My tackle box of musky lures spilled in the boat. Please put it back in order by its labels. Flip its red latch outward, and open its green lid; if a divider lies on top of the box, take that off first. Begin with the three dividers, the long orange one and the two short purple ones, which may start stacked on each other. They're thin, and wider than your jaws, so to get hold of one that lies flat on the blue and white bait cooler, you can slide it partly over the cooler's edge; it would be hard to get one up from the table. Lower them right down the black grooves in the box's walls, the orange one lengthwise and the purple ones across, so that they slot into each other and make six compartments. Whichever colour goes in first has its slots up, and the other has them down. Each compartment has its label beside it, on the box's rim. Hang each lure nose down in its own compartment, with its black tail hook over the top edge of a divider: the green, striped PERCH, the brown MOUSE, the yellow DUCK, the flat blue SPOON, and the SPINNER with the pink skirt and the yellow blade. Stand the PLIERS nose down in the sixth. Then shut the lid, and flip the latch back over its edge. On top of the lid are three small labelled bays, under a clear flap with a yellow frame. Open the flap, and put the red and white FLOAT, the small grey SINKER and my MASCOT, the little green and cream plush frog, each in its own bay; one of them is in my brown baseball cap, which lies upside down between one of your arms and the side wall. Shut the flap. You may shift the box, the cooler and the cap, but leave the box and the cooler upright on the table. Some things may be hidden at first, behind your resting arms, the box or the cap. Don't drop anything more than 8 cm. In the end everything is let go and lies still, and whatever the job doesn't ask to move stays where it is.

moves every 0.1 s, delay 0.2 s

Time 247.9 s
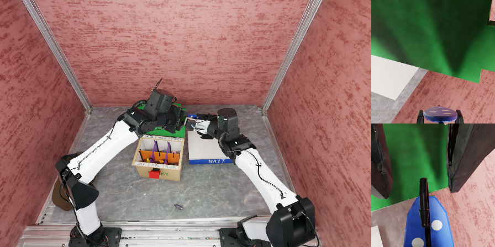C551 R513650376444534575527422556032 L501646372556560557526422557033

L502495499
L500496500
L500496500
L500496500
L500496500
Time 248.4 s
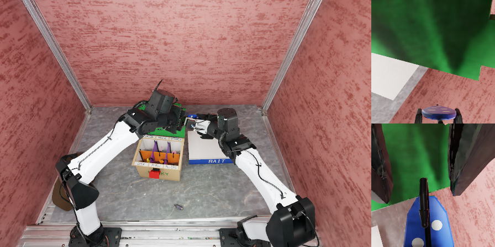C551 R513650376444534575527422556032 L502646371556560558525422557033

L500496500
L500498500
hold
hold
L500501500500501500466
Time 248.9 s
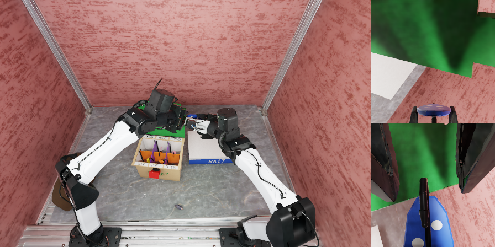C551 R513650376444534575527422556032 L502645371556559558524421556033

L500501500500500500466
L500501499500500500487
hold
hold
hold
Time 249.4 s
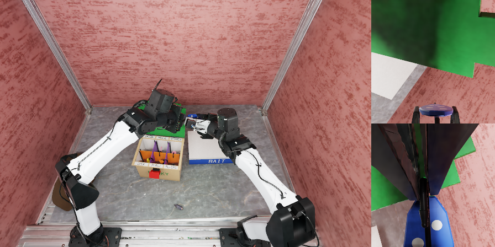C551 R513650376444534576527422556032 L502645371556559558525421557003

hold
hold
hold
hold
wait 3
R502499496500499500525
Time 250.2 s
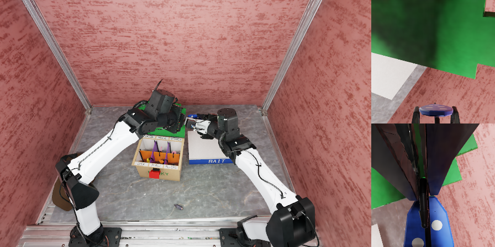C551 R513650376445535576527422556032 L502645371556559558525421557003

R504499492499499500525 L499498500
R506493480498497505516 L499498500
R508488468496495510500 L499498500
R492495468486493523500 L498499499500500501497
R473505473476491535500 L496501499
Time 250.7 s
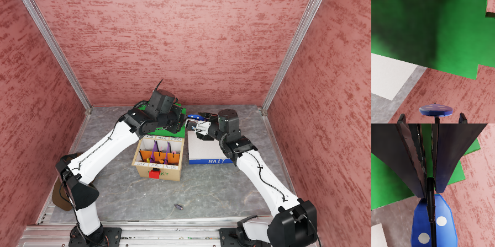C551 R515649372442534574528423557056 L502646371556559558525421557003

R456521477462488542500 L482507495502499514497
R450528478454486546500 L468514490503499526497
R447525472449485545500 L448512479509503541497
R450521467447485543500 L433504469513507552497
R460513469453487535500 L420495463515513559497
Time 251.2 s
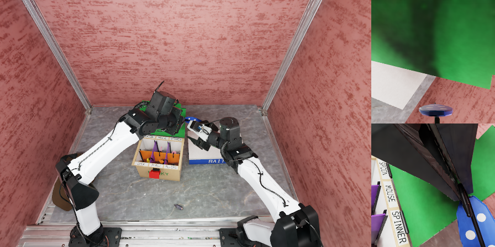C551 R504658362421530554547472584056 L497650370544567560538426555003

R469509474459490528500 L413494462514517564497
R481501484474493518500 L413504471510523566497
R488496491485496511500 L415513479505527568497
R493494496494497506500 L431519491499526558497
R495496498497498504500 L444519499495523549497
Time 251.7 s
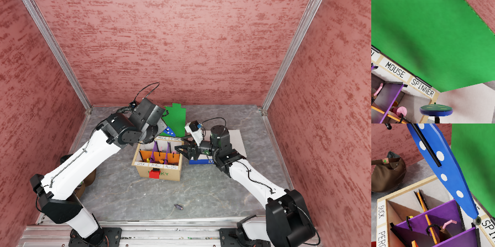C551 R493665354409524533539528588056 L470645356511572568586459529003

R495498498499498502500 L463514503495516533497
R496499499 L478511501496510521497
R496500499 L487507499497506513497
R498500500 L489505498497503509497
L490503499498501507497
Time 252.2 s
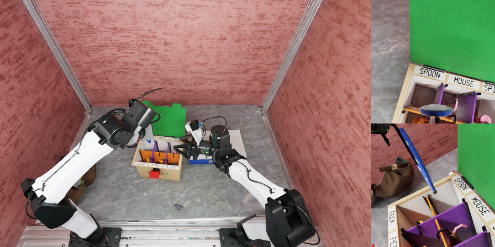C551 R492664353407522531537531588056 L458649357498575566599494511003

L490503499498500506497
L491503500499500504497
L494502500
L497501500
hold
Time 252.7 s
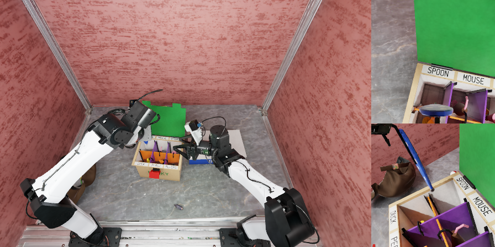C551 R492664353407522531536532588056 L456650357494576565600499510003

hold
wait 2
L501503502502500499497
L503507504504501498497
L502518505506503498497
L502524507508505497497
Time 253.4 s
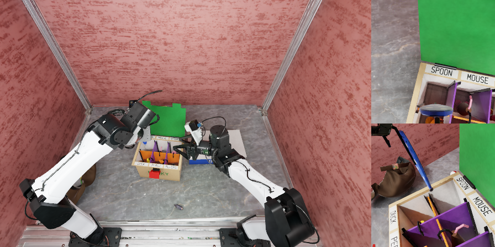C551 R492664353407522531536532588056 L455651356494576565600500509003

L502529508508505497497
L505528510509505496497
L510529510508504496497
L511531509506503495497
L511532508505502495497
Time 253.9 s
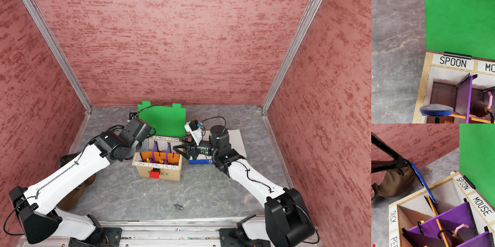C551 R492664353407522531536532588056 L452667355495574568600502505003

L509534506504501496497
L508529504503501497497
L506524502502501498497
L506512502
L505504502
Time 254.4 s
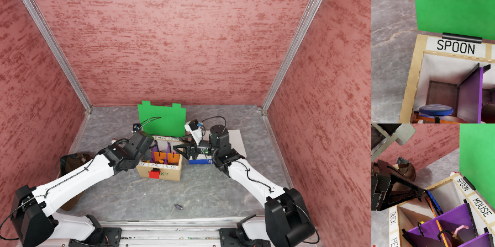C551 R492664353407521531536531588056 L453681355496572569600501504003

L505499502
L505499502
L505499501
L505499501
L504499501
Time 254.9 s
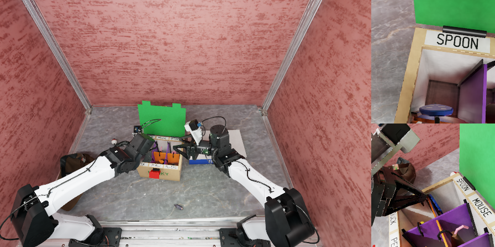C551 R492664353407521531536531588056 L453682356497572569600500504003

L503499501
L502500501
hold
hold
hold
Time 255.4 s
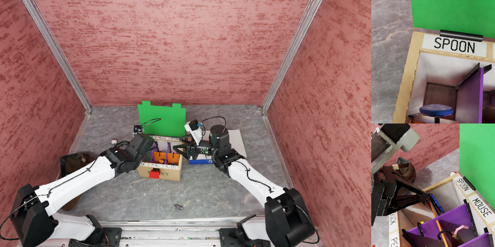C551 R492663353407521531536531588056 L453682356497571570600499504003

hold
L501503500
L502506500500501499497
L503511500
L503515500500502500497
L504513500499503500497
L504510500
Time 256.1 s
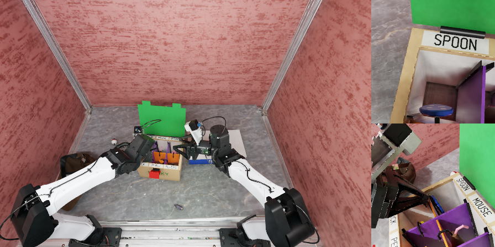C551 R492664353407522531536531588056 L453685356497571570600500504003

L504506500
L504505500
L504503500
L504503500
L503503500
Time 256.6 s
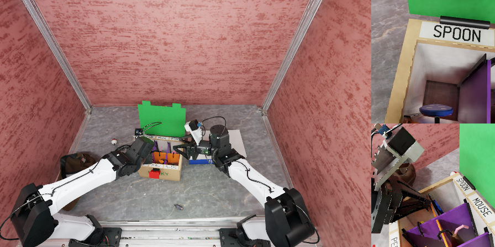C551 R492664353407522531536531588056 L453687356498571570600500503003

L503503500
L502503499
L501503500
L501502500
L500502500
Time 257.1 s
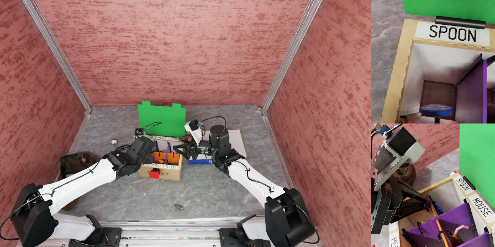C551 R492664353407522531536531588056 L454687356500571570600499502003

hold
hold
hold
hold
R504494509505502499495 L499500499500500500519
R509488517510504497495 L499500499500500501519
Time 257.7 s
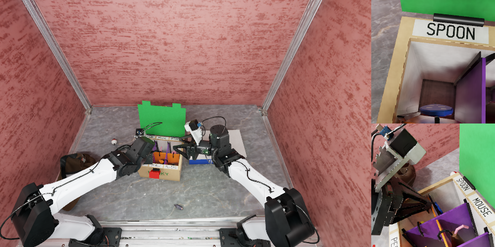C551 R492664353407522531536531588056 L454687356500572570600499501003

R518477532515507494490 L498490496499500501514
R526471543517509492490 L497480493
R534471553510509495490 L497465491499501500500
R536478555502507498490 L498452491499502497500
R532489545496504501491 L483453489499507494500
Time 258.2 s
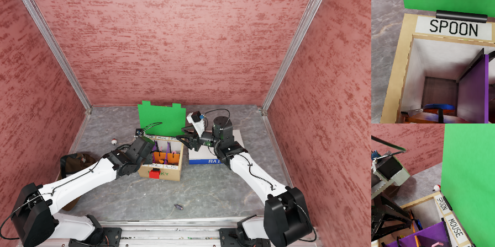C551 R498652365411519541543514589041 L454685355498573568600501501021

R525496532494501504495 L468461486498511493500
R513500512495498504500 L454471481499515493500
R505499502497497503500 L454478477501520494500
R501498498498497502500 L463483470504524496500
R501497498499498502500 L471483467509527497500
